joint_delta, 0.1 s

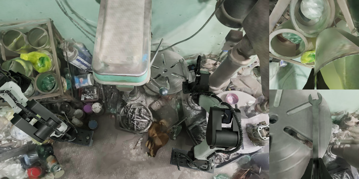R joints 8 101 45 3 -8 -10, 400 -233 14, 59 22 -78, 35 -94 0, 11. L joints 62 78 56 -37 21 -102, 209 577 132, 54 25 -80, 24 87 43, 4. Camera -70 -34 1041, 34 7 -94, 20 -98 0

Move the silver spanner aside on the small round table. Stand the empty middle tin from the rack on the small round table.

R498481499506504501489 L505482515486497508496
